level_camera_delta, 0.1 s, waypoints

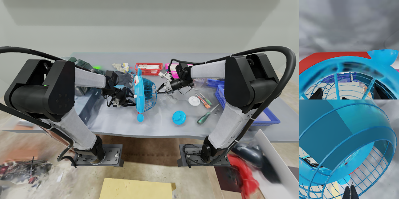R 50 437 397, -89 44 -8, 35 79 51, 0. L -98 505 384, 70 70 12, -17 -1 99, 60. Camera 564, 1 79 61, 100 -1 0

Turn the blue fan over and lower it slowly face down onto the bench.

R496482494503498505500 L512496490498503497499
